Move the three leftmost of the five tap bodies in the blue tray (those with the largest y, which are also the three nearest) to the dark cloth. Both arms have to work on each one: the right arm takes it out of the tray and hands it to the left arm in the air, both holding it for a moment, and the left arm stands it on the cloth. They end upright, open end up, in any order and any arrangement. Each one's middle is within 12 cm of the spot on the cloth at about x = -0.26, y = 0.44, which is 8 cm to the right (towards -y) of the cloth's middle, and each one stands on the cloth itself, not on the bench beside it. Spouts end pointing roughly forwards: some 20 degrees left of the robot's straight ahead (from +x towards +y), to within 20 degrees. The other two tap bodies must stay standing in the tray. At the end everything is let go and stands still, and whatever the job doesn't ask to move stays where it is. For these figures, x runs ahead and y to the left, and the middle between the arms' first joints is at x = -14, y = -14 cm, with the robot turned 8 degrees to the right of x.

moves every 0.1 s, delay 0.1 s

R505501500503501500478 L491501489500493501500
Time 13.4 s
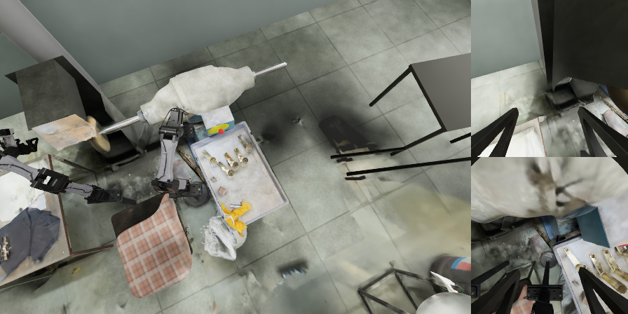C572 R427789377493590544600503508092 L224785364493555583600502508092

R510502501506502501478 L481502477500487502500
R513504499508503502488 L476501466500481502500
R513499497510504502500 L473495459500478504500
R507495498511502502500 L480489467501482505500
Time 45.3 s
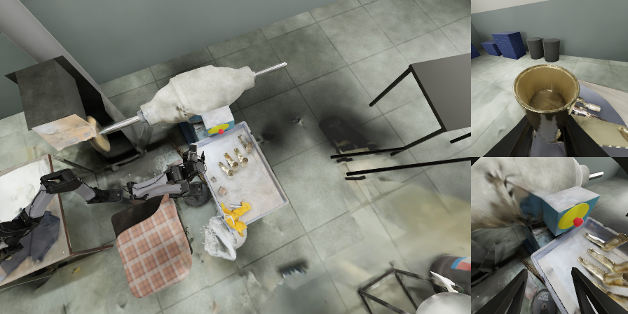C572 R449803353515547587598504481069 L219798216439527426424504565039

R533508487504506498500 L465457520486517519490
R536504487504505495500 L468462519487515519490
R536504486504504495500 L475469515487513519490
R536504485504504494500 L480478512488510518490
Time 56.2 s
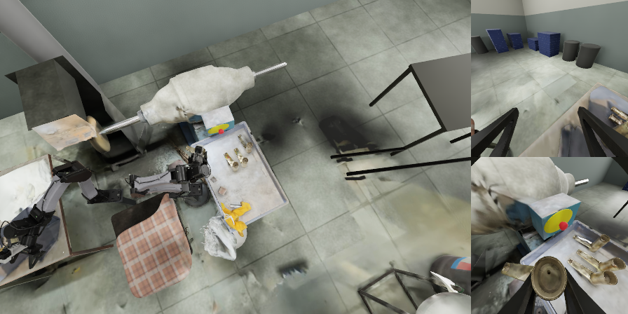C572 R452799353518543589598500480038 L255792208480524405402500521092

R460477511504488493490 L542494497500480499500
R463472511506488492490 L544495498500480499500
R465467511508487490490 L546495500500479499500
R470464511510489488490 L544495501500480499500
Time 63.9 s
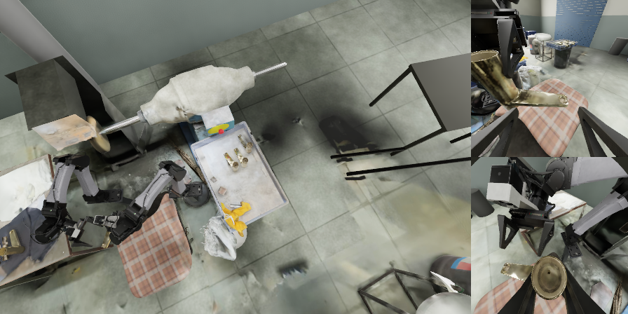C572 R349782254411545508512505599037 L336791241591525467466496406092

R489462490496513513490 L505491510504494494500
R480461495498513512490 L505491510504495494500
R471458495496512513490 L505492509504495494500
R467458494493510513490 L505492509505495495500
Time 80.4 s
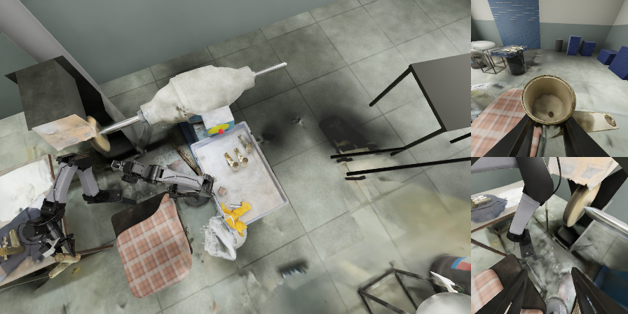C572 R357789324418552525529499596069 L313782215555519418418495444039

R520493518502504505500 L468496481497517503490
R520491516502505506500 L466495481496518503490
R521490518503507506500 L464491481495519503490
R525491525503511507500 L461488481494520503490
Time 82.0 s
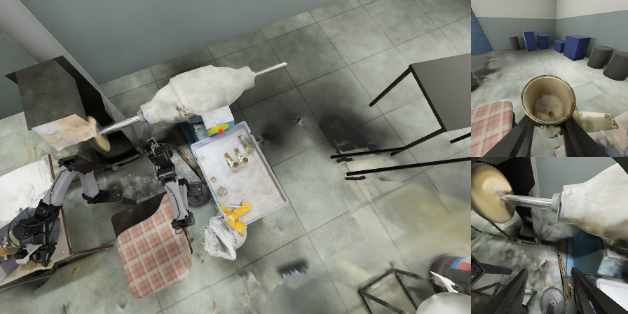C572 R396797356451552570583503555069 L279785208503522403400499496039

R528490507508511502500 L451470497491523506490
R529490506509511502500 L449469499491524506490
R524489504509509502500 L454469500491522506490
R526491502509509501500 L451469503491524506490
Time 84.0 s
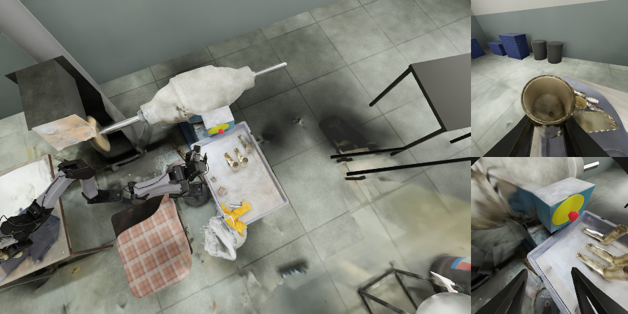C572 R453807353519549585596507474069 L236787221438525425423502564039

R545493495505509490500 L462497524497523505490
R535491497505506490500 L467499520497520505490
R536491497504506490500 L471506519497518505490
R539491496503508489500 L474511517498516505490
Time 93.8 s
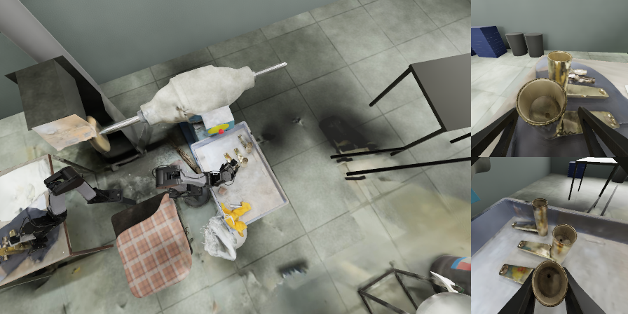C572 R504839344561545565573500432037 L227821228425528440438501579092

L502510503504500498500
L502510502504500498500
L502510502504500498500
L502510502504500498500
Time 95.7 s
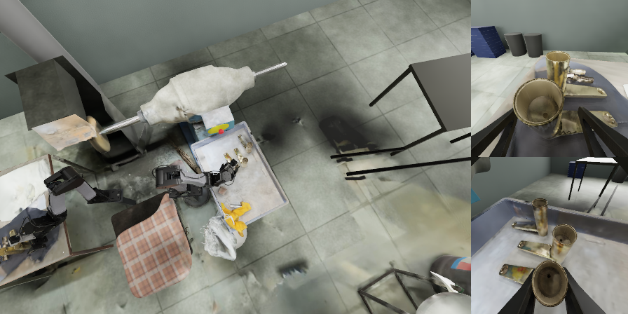C572 R504839344561545565573500432037 L227821228424528441439501579092

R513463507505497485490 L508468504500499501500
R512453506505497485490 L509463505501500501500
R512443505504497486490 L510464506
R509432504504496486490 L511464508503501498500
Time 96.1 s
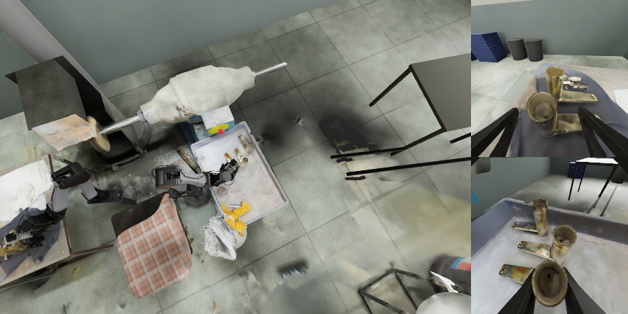C572 R503838344562544566573500432037 L229809230423523441439502580092

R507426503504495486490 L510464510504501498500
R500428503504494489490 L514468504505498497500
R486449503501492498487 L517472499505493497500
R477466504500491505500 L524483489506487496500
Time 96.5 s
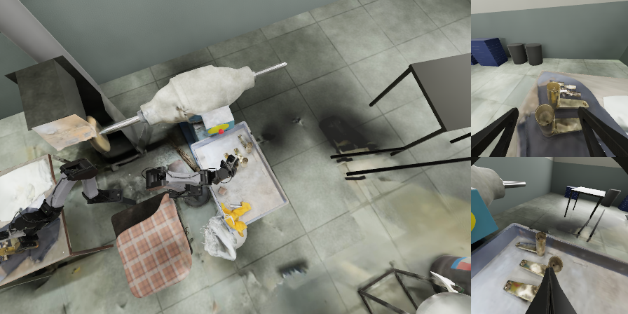C572 R505813345565529570575490434000 L231797232423522441440502580092

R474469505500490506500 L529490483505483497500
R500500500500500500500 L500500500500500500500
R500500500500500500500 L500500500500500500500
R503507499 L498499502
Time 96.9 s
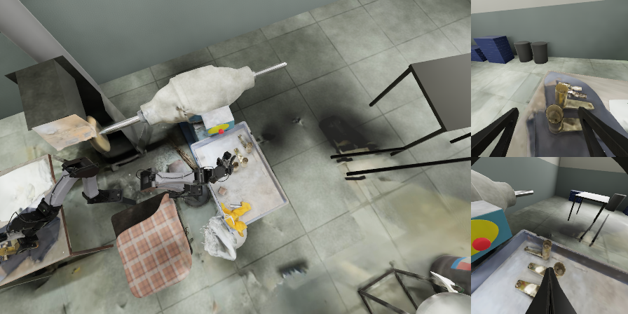C572 R501807346563529572577490437000 L234794230426522437436503576092

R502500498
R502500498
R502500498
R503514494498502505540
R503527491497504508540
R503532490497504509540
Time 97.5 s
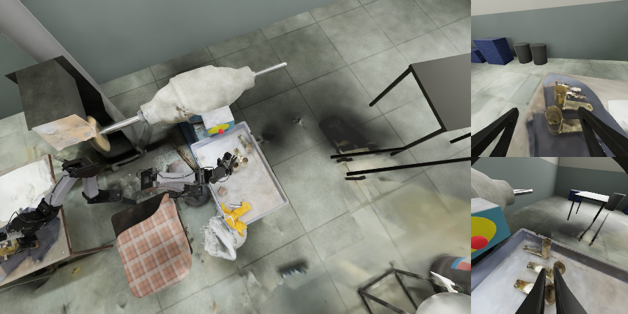C572 R501808346563529572577490437038 L234794230426522437436503576092

R503539489496505511531
R504536488495505510524
R504532487495505509509
R503528488496504508500
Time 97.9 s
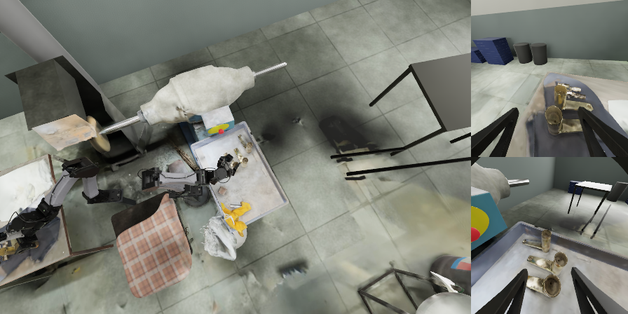C572 R501815344563535569575494434069 L234794230426522437436503576092

R502527490496503508500
R501525492497502507500
R500524493497501507500
R500522494498501506500
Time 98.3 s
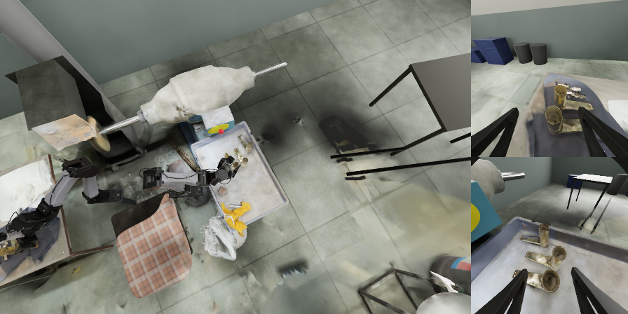C572 R501820343563540567574497433069 L234794230426523437436503576092

R500520494498501506500
R500520495498501506500
R501518494498501505500
R501516495498501505500
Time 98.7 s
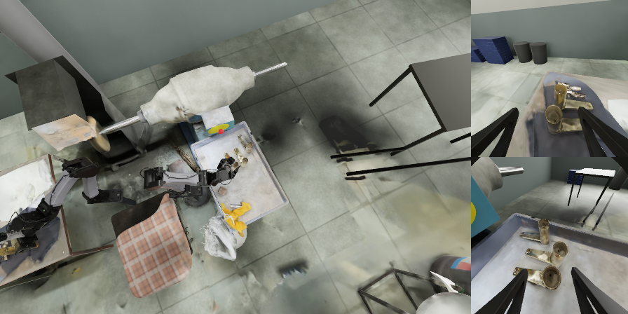C572 R501824342562542567574499432069 L234795230426523437436503576092

R501513495498501504500
R501511495498501503500
R501511495498501503500
R501511495498501503500
R501511496498500503500
R501511496498500503500
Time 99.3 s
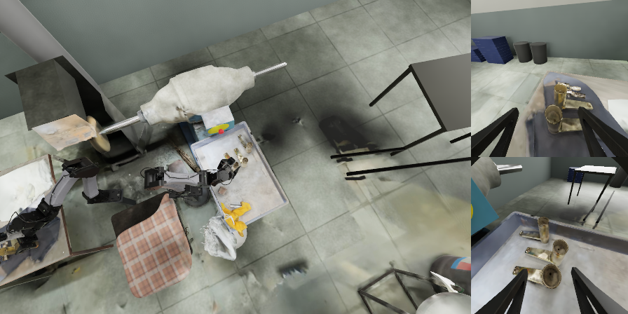C572 R501824342562543566573500432069 L234795230426523437436503576092

R501509496
R500507497
R500507497
R500507498
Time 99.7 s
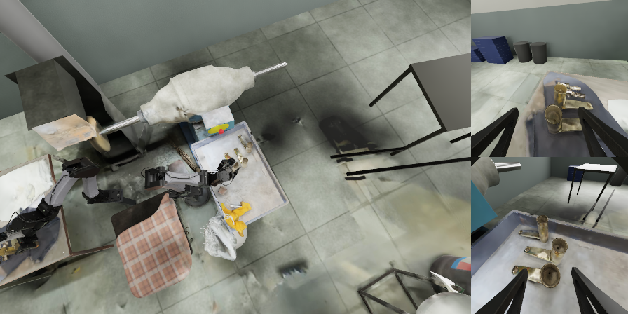C572 R501825342561544566573500432069 L234795230426523437436502576092

R500507498
R500506498
R500506498
R500506498
R500506498
R500506498
R499506498
R499504498
R499502499
R499502500
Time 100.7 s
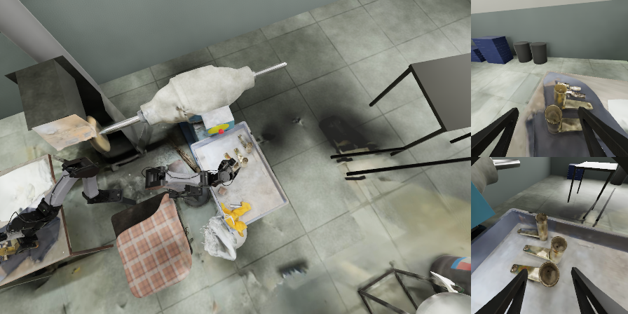C572 R502826341561545565573500432069 L234795230426523437436502576092

R499502500
hold
hold
hold
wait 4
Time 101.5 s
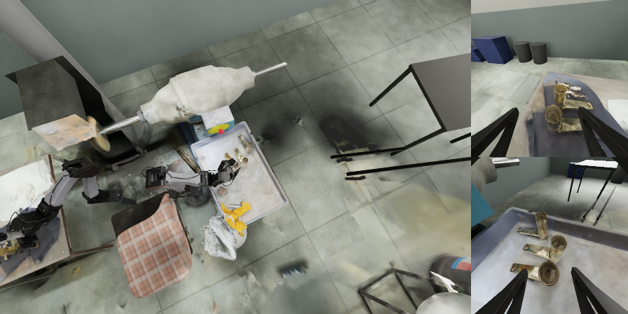C572 R501827341561545565573500432069 L234795230426523437436502576092

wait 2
R500498501
R500503504
R500508507501498500500
R502515510
R503519511502498499500
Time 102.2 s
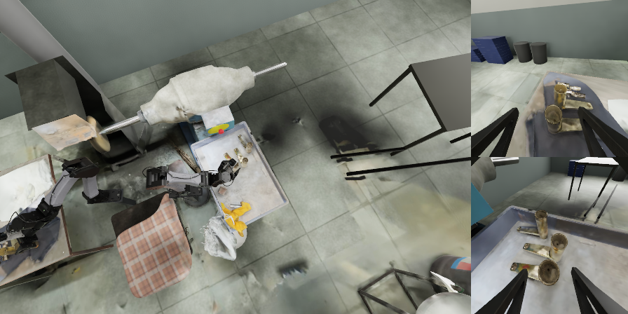C572 R502829341560547565573502432069 L234795230426523437436502576092

R502513510502498498500
R504509508503499496500
R506505507503500495500
R505505507503500496500
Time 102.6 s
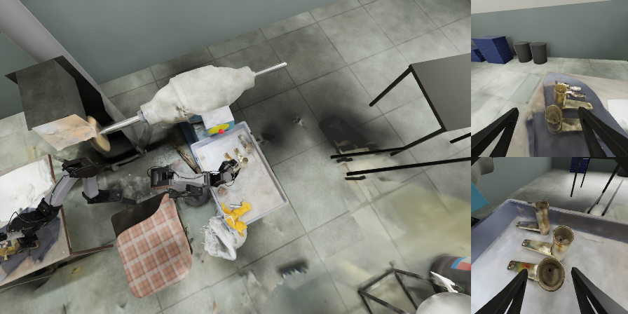C572 R502836342558547566574503433069 L234795230426523437436502576092

R504504507502499497500
R504502507502500496500
R503501507502500497500
R502503506502500498500
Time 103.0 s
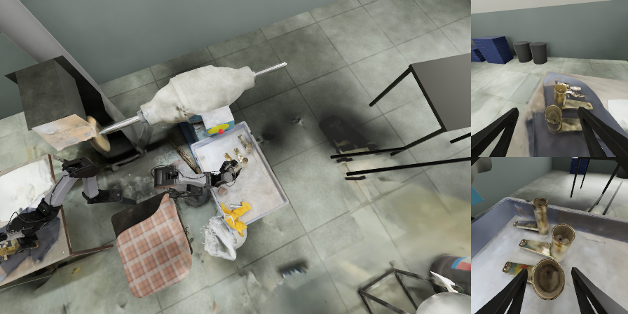C572 R503839343558547567574503433069 L234795230426523437436502576092

R503503505
R502502505501500498460
R500500504501500498460
R500498504501500498460
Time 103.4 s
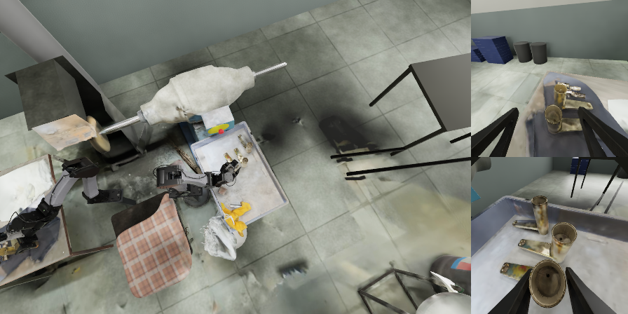C572 R504840344558546567575503433037 L234795230426523437436502576092

R500498504501500498463
R500498504501500498463
R500498504501500498463
R501498501501501497490
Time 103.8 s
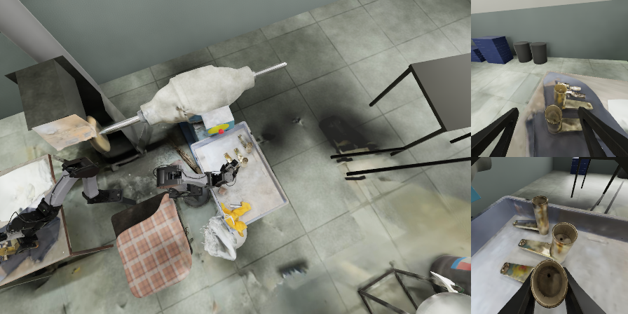C572 R504840344558546567575503433037 L234795230426523437436502576092

R503498499500501497490
R503498499
R503498499
R503498499
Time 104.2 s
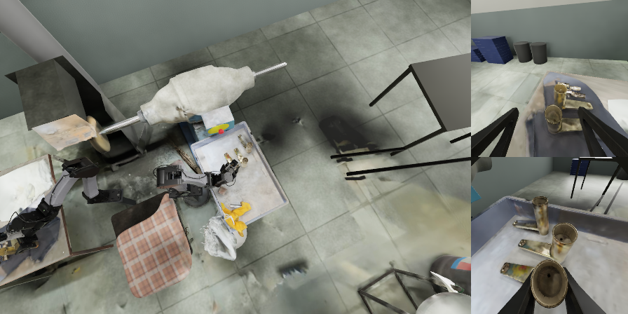C572 R504840344559546567575502433037 L234795230426523437436502576092

R503498499
R503498499
R503498499
R502498499
R501498500
R501499500
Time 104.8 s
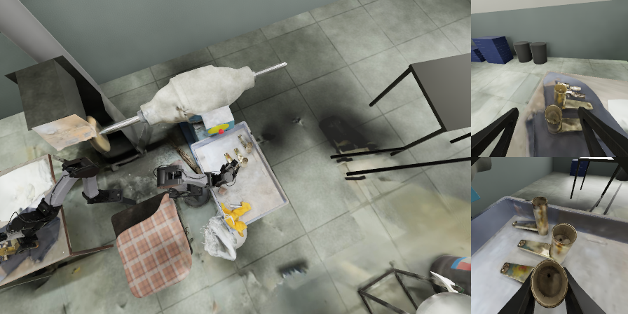C572 R504840344559546567574502433037 L234795230426523437436502576092

hold
R501499499
R501499500
hold
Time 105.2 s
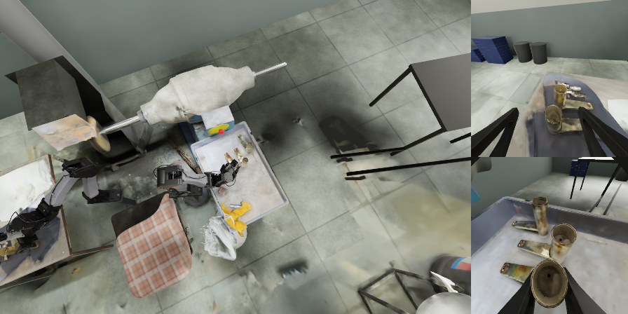C572 R504840344559545567574501433037 L234795230426523437436502576092

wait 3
R505490501501500495490 L507499494500495500500
R508481503502499492490 L513498488500490500500
R511472504503498488490 L519498485501487501500
R513463506504497485490 L524497483501485502500
R514451505504497485490 L529497481501483501500
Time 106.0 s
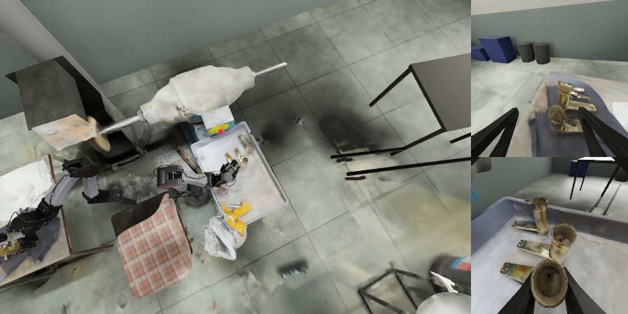C572 R504840343560545567574501433037 L236794228430522432431502572092

R513440505504497485490 L534498479501480501500
R509428504504496486490 L537502478502479500500
R506418503505495485490 L539504478503478499500
R505428504505495486490 L530506483503483499500
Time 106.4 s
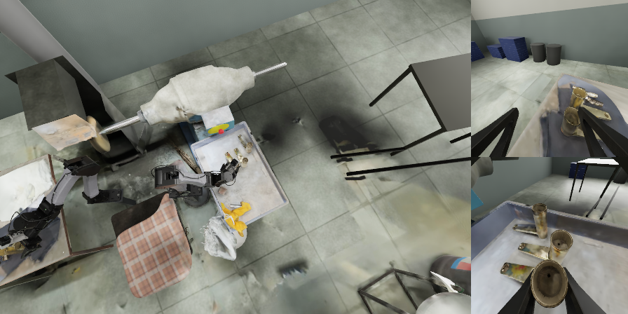C572 R505832343561543567574499433037 L245792222443521421419502559092

R496433505505493489490 L530506485503483498500
R488436509505491492490 L532505485503482499500
R488441509505491493490 L529504487503484499500
R484432512505489490490 L531503488503484499500
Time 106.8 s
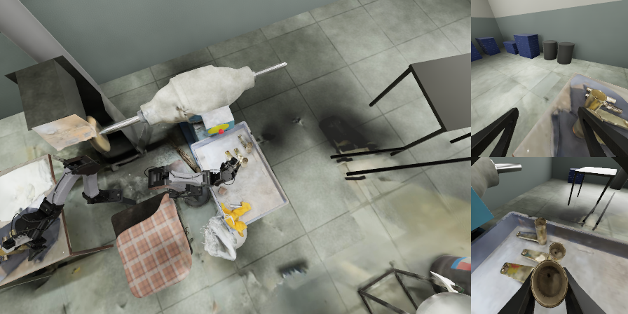C572 R504823343561542568575499434037 L252794218455523414412502547092

R480429514506488490490 L532503489503483499500
R480434513506488490490 L530501490502485499500
R473433516506486490490 L532498490501484499500
R468434518505485491490 L534496490500483500500
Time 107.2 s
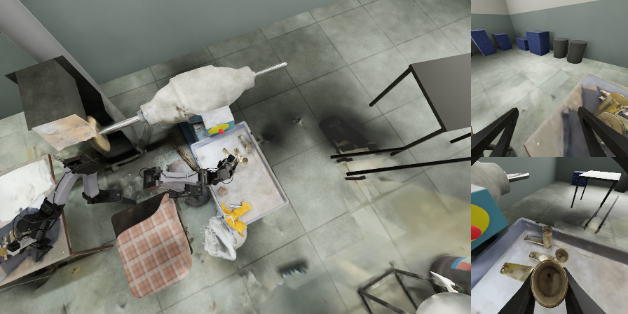C572 R500814344558541571578499437037 L259795216466525410407502536092

R469439517505486491490 L531495491500484500500
R462439518505485491490 L532494491500483500500
R456441518505483491490 L533494492500483500500
R456445517505484492490 L532495493500484500500
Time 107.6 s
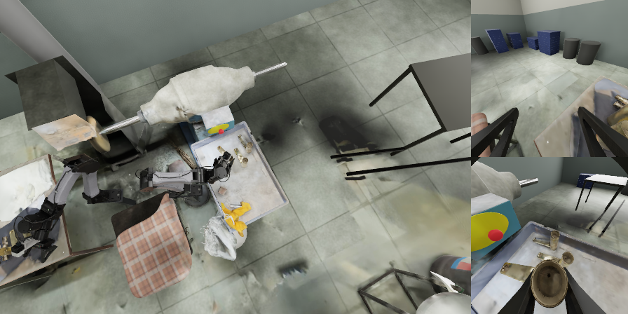C572 R493806346553541575582499443037 L266794214478525406403502523092

R452448517505482492490 L532495494500484500500
R447452518505481492490 L532494496500484500500
R443456518505480493490 L533494496499484500500
R439459517506480493490 L533494497499483500500
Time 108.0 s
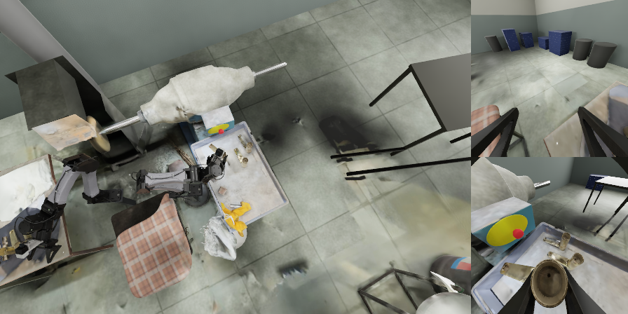C572 R482801349545541579587498452037 L273793212490524403401502510092

R437461516507479493490 L533495498500483500500
R435464515507479493490 L533496499500484500500
R447466513507482494490 L527496499500487500500
R447467513507481494490 L527497500500487500500
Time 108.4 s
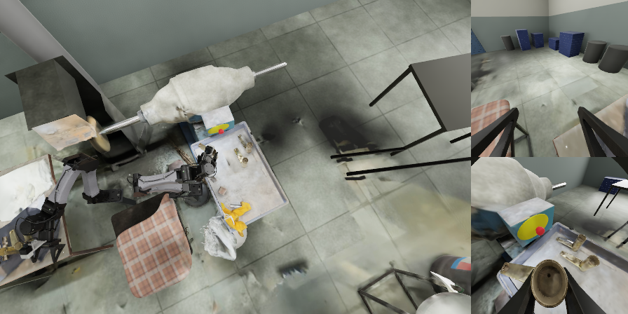C572 R468798352534541585593498463037 L281792212503523403400502498092

R445468512507480495490 L527497501501486500500
R438467513507478495490 L531497502501484500500
R446467511508481495490 L526497502500487500500
R444468509508481495490 L529498503500486500500
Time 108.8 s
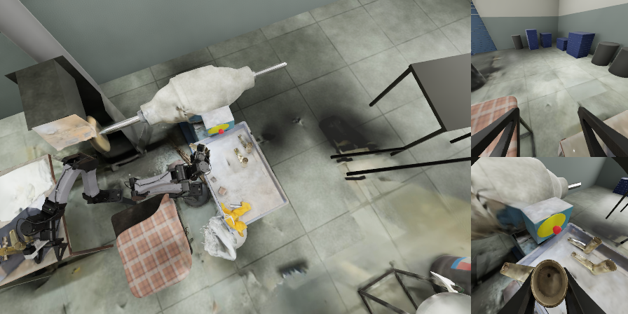C572 R457797355523541588597498476037 L286791212512523404401502488092

R443470508507481497490 L531498504500484500500
R444471507506482497490 L531499505501484500500
R442469506506481497490 L534500506501483499500
R444469504506482496490 L537499508501481499500
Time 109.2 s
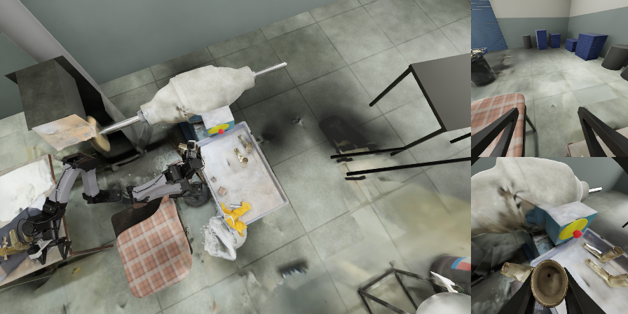C572 R444796357509541591600497492037 L293791213523523405403502477092

R457471502506487497490 L531498507501484500500
R459465502509486496490 L531498508501484500500
R461460503512486496490 L532498510501483500500
R464458503513487495490 L530499509501484499500
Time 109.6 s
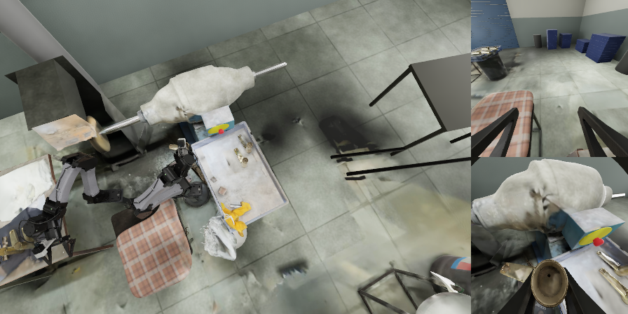C572 R433795359496541591600496506037 L299790214534523409406502465092

R460453503516485496490 L532499512501483499500
R460451502516485497490 L534499514501481499500
R469453502516488497490 L529499512501484499500
R467452499516488499490 L529498514501483499500
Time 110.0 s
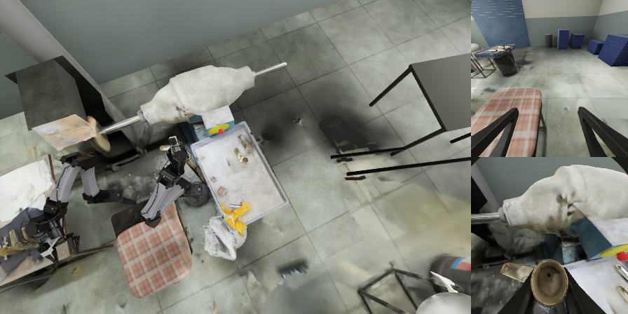C572 R420793361478540589597497525037 L306790216546522414412502453092

R466451499516488501490 L531499516501482499500
R469451498516489500490 L528499514501484499500
R466451496516488502490 L528499515501484499500
R466450497515488504490 L527499516501484499500
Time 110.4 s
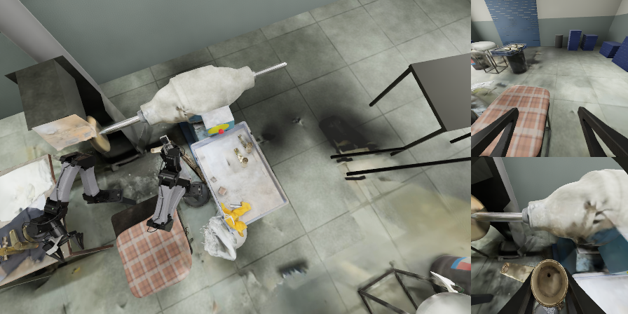C572 R409791361463539584592499540037 L313790219557522421419502441092

R469451498515489504490 L524499515501486499500
R468450494515488506490 L522499515502487499500
R468448491516488507490 L520499514502488499500
R469446490517488507490 L518500512502489499500
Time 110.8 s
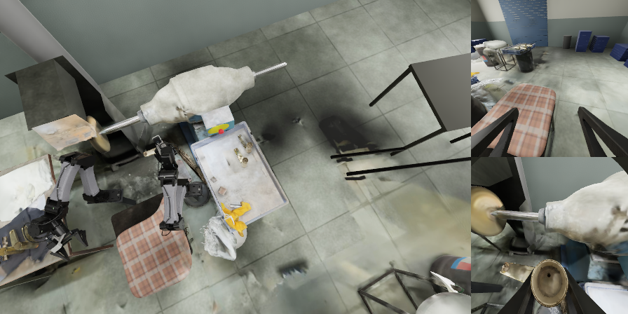C572 R397791359450541576584500555037 L318789222565521427425501434092

R465444485516486509490 L517501512502489499500
R466443483516487510490 L517501513502489499500
R469443483516488511490 L516500512502489499500
R470442481515487513490 L517500513502489499500
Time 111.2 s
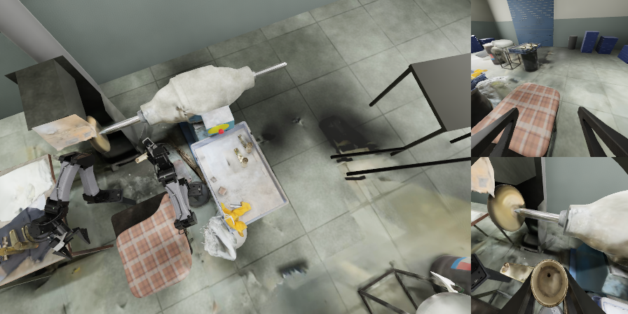C572 R384790353435541564570501571037 L321789224569521431429501429092

R471442480514488514490 L518500514503488499500
R477442484514490514490 L516502512503490499500
R475441479513489516490 L516502513503489499500
R476440477512489517490 L516503514504489499500
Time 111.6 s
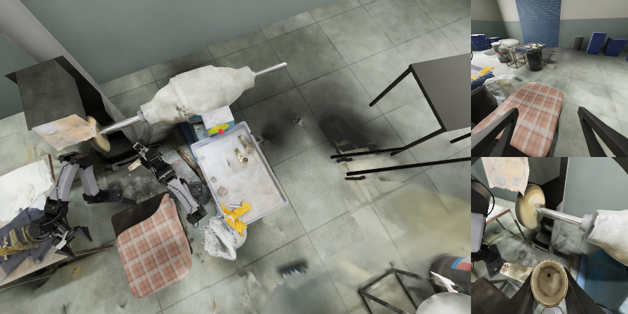C572 R376789347426541554560501580037 L324788226573521435434500425092

R480440481513491517490 L515503513504490499500
R479439478511490518490 L514502512504490498500
R478439477510490519490 L514503512504490498500
R474438472509488520490 L514503512504490498500
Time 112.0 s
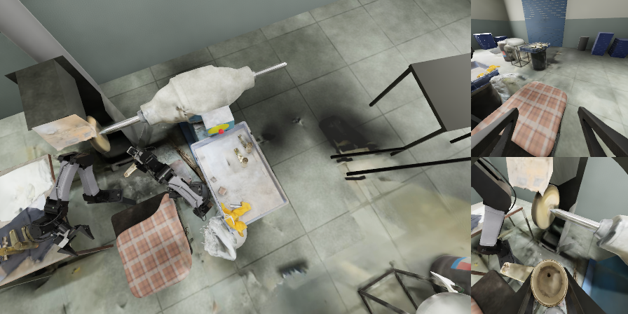C572 R368788339420541543547501588037 L326788228577521440438499421092

R473437468506488521490 L515503513504489498500
R474436469505491521490 L514503513504489498500
R474434469503492522490 L514503513504489498500
R476434469501494523490 L514504513504489498500
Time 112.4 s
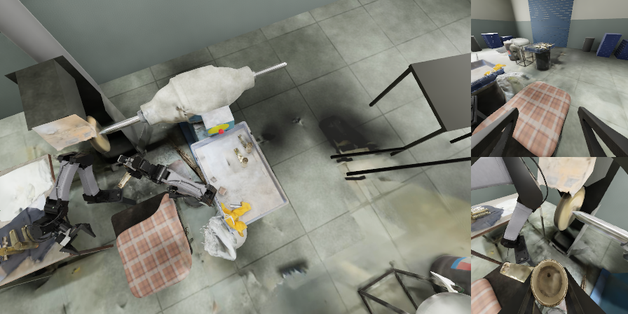C572 R358788325413542525529501596037 L328788231580521444443498418092

R478435470499497524490 L514504513505489498500
R478436470498498523490 L514504513505489498500
R486435482497501524490 L512504511505491498500
R487434483495504524490 L512504512505491498500
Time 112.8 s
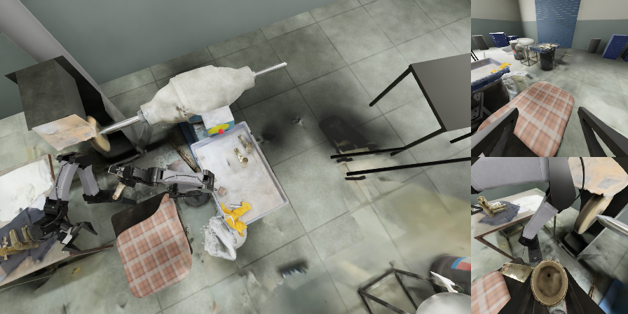C572 R350788312411544515517502599037 L330788233583521449448498415092

R487435479494504523490 L512504512506491498500
R484436469493502522490 L512504513506490498500
R487438478492503522490 L511504512505491498500
R491441480491506521490 L511505512506491498500
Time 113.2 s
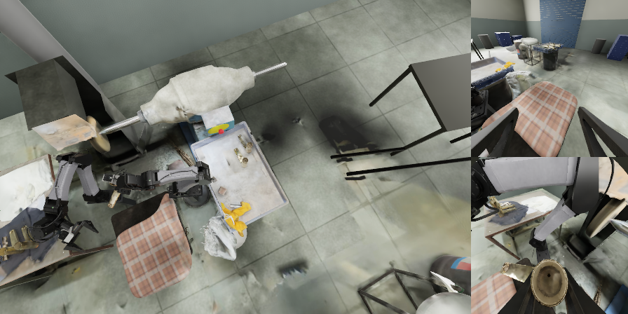C572 R346787302411543510512502599037 L332788234585521452452498412092

R494443478490508520490 L511505513506490498500
R493445468489507518490 L512504514506490498500
R494447479488507518490 L510503512505491498500
R498452483489510515490 L511504514506490498500
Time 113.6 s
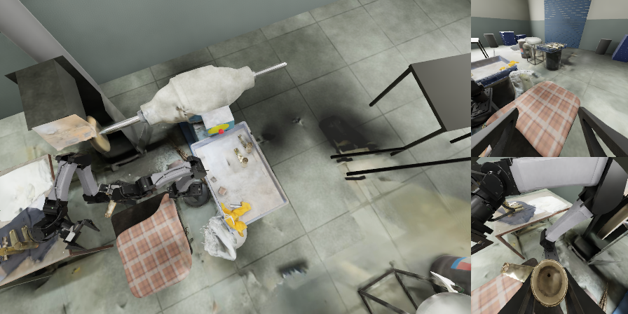C572 R344786289410543508509502600037 L333788236587522456456498410092

R502456481490511513490 L511503515506490498500
R504457477491510512490 L512503515506489497500
R506461473491509511490 L512503516506490497500
R508463477491511510490 L511503515506490497500
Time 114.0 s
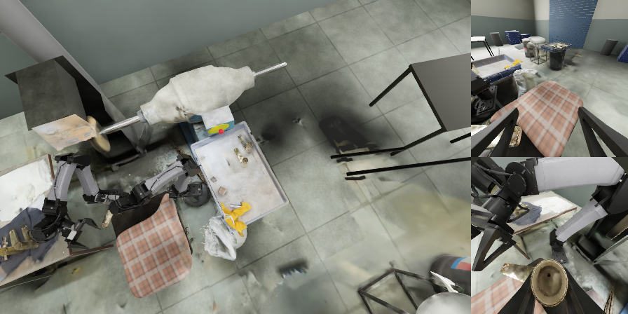C572 R344785278410543508510503599037 L335788238589522461461497408092

R508463480492512510490 L510503514506490498500
R509461479491512511490 L510502514506490498500
R510461479492512511490 L510503515506491497500
R510462481493512511490 L510504515506491497500
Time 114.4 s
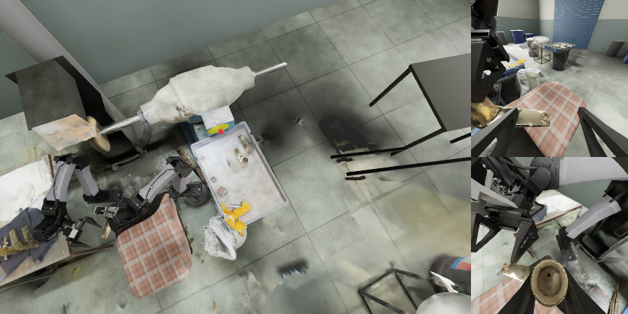C572 R346784264410544509511503599037 L336788240591522465465497406092

R507461480493512510490 L508503513506492497500
R504461480494512510490 L507503511506493497500
R502461488495512510490 L506502510507494497500
R494461494496511510490 L506502509507495497500
